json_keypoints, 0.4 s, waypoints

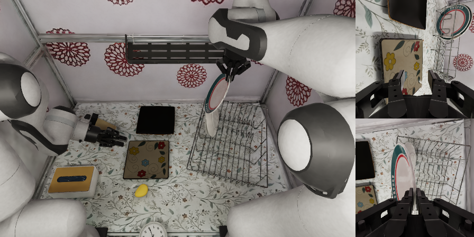R 512 -264 387, 5 -1 -100, -13 -99 1, 5. L 397 200 110, 3 -87 -50, 1 -50 87, 40. Camera -130 -54 903, 64 0 -77, -1 -100 0
{"right": {"points": [507.0, -262.9, 506.5, 514.0, -252.0, 386.6, 510.9, -276.5, 386.7]}, "left": {"points": [393.9, 304.1, 170.3, 397.3, 185.1, 136.6, 396.9, 215.3, 84.3]}}

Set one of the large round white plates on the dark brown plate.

{"right": {"points": [516.7, -224.8, 452.0, 515.9, -166.1, 346.9, 516.2, -184.4, 338.6]}, "left": {"points": [450.1, 281.7, 197.1, 457.6, 158.3, 203.5, 457.1, 170.0, 144.2]}}
